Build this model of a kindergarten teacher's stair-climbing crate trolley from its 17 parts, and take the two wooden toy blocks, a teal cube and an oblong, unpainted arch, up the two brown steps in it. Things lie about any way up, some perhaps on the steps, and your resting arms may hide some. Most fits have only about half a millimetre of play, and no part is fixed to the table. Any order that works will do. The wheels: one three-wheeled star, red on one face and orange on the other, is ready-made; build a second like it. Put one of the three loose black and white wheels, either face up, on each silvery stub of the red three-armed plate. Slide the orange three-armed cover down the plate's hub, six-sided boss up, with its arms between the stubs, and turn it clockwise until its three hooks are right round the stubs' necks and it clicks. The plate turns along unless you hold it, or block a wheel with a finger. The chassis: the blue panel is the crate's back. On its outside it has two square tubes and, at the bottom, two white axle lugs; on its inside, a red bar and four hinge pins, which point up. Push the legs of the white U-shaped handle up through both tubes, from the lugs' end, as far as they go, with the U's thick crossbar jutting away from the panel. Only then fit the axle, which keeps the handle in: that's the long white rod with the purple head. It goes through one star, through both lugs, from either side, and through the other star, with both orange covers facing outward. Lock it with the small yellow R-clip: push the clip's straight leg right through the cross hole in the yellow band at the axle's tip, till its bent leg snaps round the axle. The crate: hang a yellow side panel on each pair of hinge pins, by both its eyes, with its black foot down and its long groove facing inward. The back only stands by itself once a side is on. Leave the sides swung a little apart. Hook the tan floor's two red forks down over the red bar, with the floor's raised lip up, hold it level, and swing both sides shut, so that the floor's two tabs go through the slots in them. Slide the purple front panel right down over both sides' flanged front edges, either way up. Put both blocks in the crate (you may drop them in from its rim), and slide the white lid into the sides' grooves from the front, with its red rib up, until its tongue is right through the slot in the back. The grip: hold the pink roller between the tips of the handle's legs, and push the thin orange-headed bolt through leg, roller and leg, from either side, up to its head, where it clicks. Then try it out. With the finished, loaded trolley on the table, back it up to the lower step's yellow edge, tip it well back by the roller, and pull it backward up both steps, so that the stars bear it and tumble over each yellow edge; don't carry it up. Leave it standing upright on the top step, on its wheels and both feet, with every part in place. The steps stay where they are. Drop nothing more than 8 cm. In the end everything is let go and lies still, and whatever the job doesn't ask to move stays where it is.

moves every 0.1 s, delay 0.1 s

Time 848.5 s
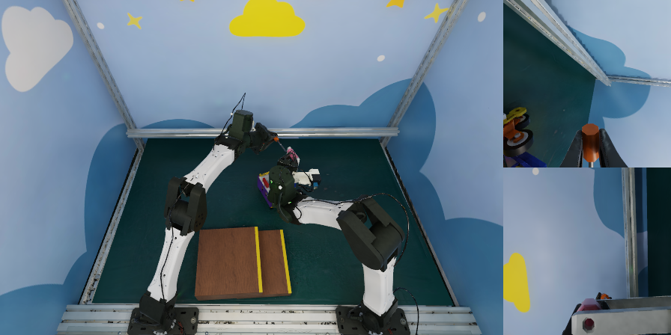C551 R531669402534502594493600500020 L518675430573542554538410520014

L504475494505500498490
L504474494504500498490
L504473494505500497490
L502477496504500498490
L501486498503499498490
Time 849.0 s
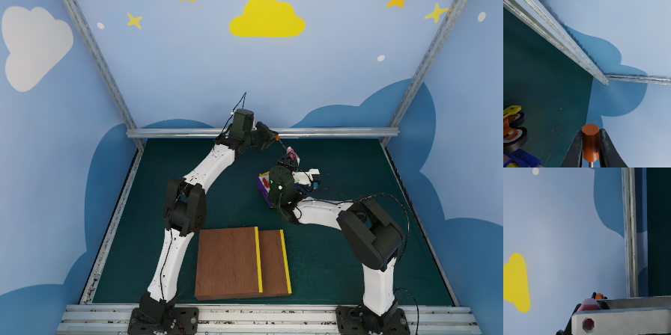C551 R531669402534502594493600501020 L519669428574539555537408516014

L500498500
L501507501
L500510501
L500508501
L500508501
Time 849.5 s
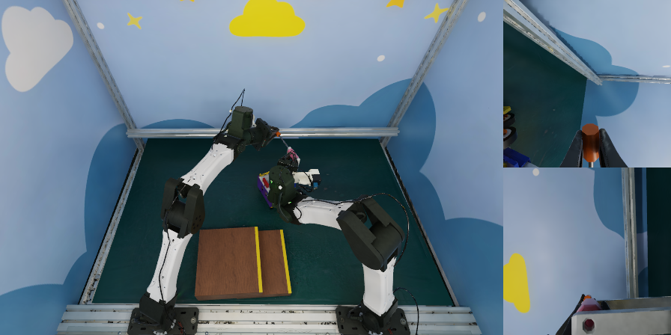C551 R531669402534502594493600501020 L519667428574537556535408515014

L501508501
L501508501
L500508501
L500507501
L500507501
L500505500
L500502500
L500503500
L501503499
L501504499
L501505499
L501505499
L501505499
L501505499
L501506499
L501506499
L502505499
L502502499
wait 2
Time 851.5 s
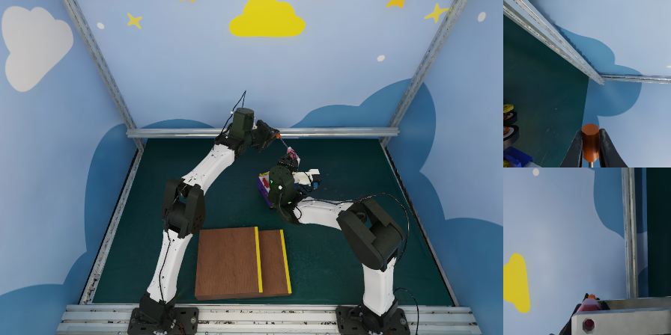C551 R531669402534502594493600501020 L519669427574539555536408516014

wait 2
L500500499
L501501498
L502501496
L502501494
L502501492
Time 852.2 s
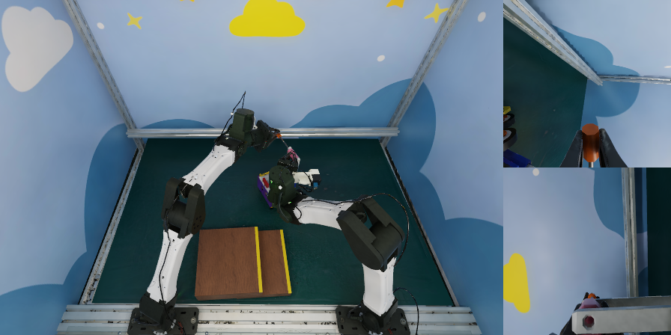C551 R531669402534502594493600500020 L520669428574536556534407515014

L502501490498501503490
L503500489498501503490
L503501488498501503490
L504501487498501503490
L505501486498501503490
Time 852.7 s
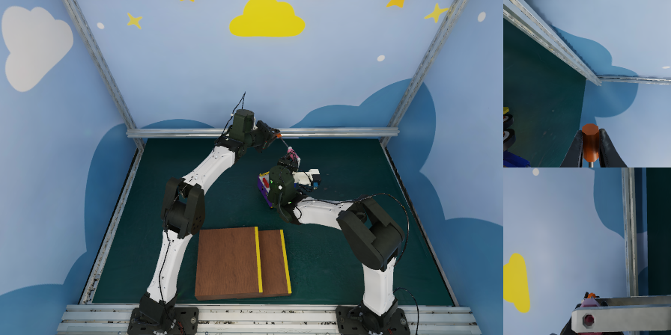C551 R531669402534502594493600500020 L519669428574535557533407515014

L505501485498502503490
L506501484498502503490
L508501483497503503490
L509502483497503503490
L509502482497503504490
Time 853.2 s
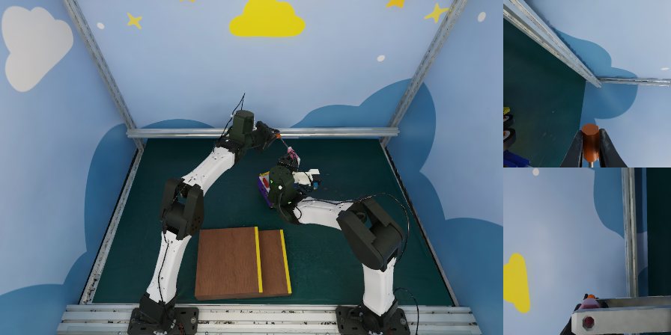C551 R531669402534502594493600501020 L519669427573535559533407515014

L509502482497504504490
L510502481497504503490
L508502482497504503490
L506502483497504503490
L507502484497504503490
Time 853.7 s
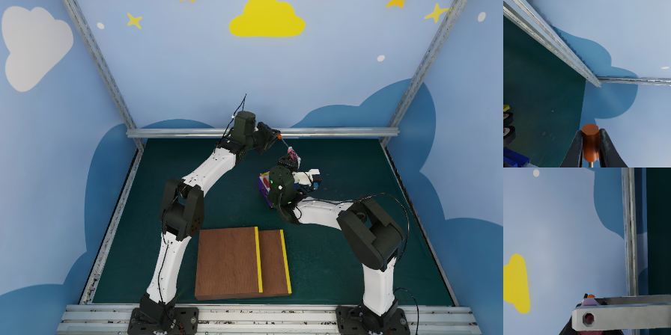C551 R531669402535502594493600501020 L520669426573535559533407515014

L507502484497504503490
L507502484497504503490
L508502484497504503490
L508502485497504503490
R498499500 L507502488497504503490
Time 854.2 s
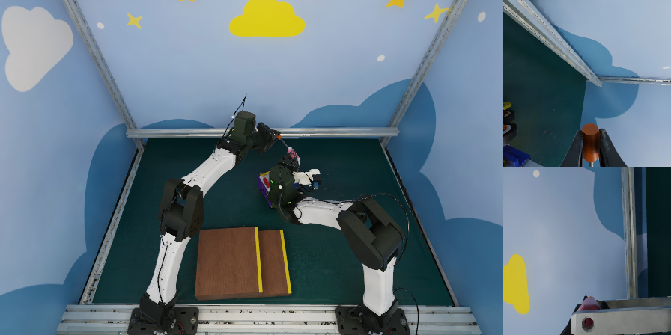C551 R532669402535502594494600500020 L521669424573537558535408516014

R497499500 L503502493498503502490
R497499499 L497502500
R498499500 L495501503
L495501504
L495501504
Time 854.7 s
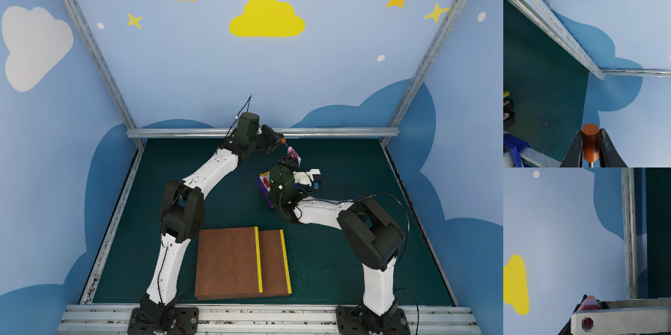C551 R532669402535502594494600500020 L523669421574539555536408516014

L495501504
L496500504
L498500503
hold
L500500502
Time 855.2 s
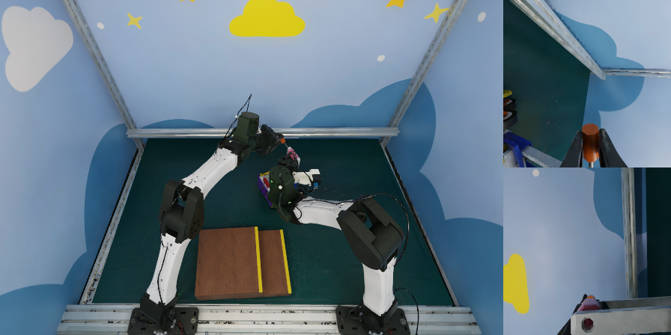C551 R531669402535502594494600500020 L523669421574540554537409516014

L500500502
L500500502
L500500502
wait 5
L500501500
L500502497500499500490
L500502495
L501502494
L501502492
L501502490
L500502490499498502490
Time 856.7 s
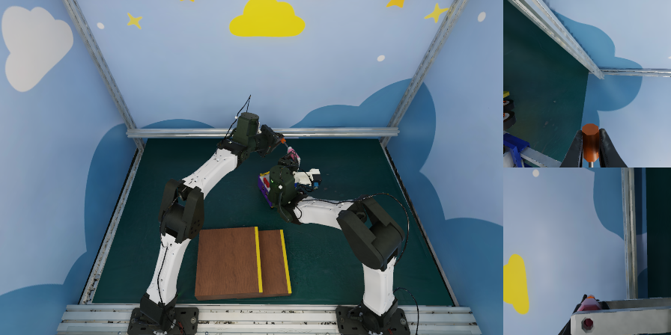C551 R532669402535502594494600500020 L523669421575538555536408515014

L500502488499498503490
L501502487498498503490
L502502486498498503490
L503502485498499503490
L504502484498499503490
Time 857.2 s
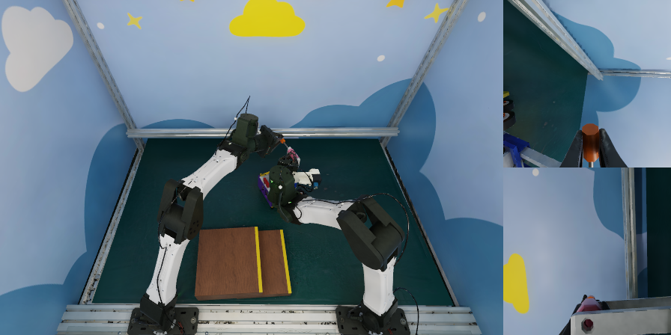C551 R531669402535502594494600500020 L522669421574537555535408515014

L504502484498499503490
L505502485498499503490
L505502485498500503490
L506502485498500504490
L505502485498500504490
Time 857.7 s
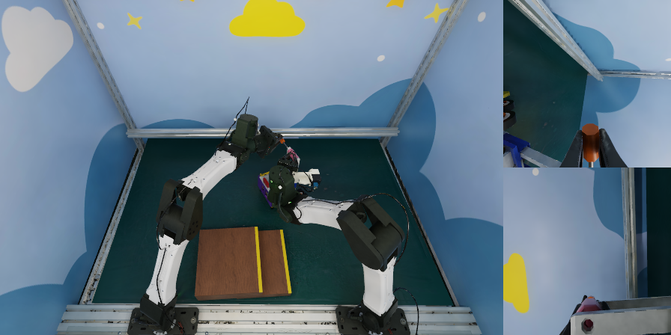C551 R531669402534502594494600500020 L522669421573537557535408516014

L506503486498501503490
L506503487498502502490
L507503488498503502490
L508503489497503501490
R502499501 L509503490497503501490
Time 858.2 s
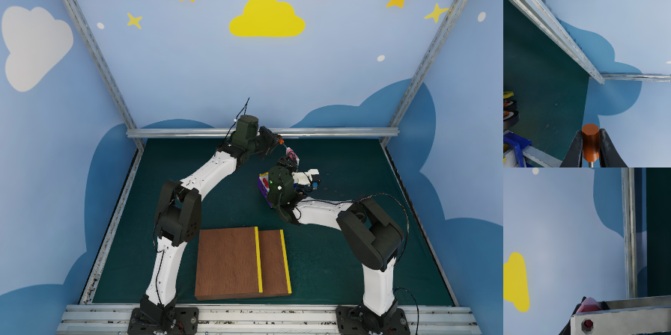C551 R530669402534502594494600500020 L521668420571538559536408516014

R502499501 L509504489497504501490
R502499500 L509504490497504501490
R502499500 L509504489497504501490
L508504490497504501490
L508504490497504501490
L509503490497504501490
L506503493498503500490
L504502497
L502502499498502500490
L501501501
L499501503499501500490
L499501503
L500501505
L501501506499503499490
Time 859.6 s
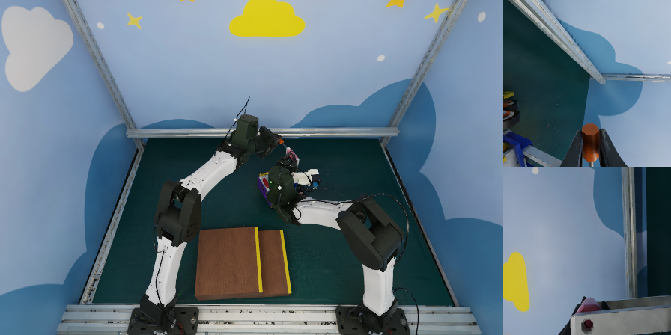C551 R530669402534502594494600500020 L521668420571539559537408516014

L501501507499504499490
L502502508499505498490
L503501508499504497490
L502501508500504497490
L501501508500504497490
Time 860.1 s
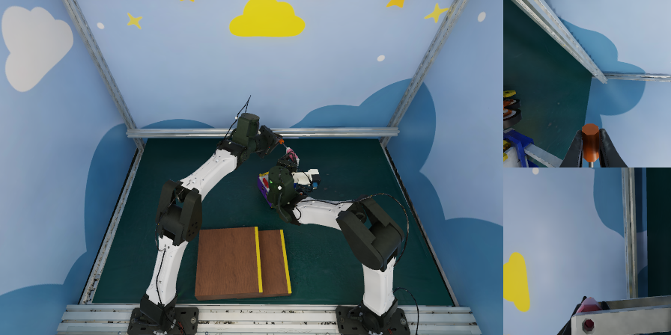C551 R530669402534502594494600500020 L521668420570541558539409518014

L501501508501503497490
L501501508501503496490
L501501508501503496490
L501501507501503497490
L499500507
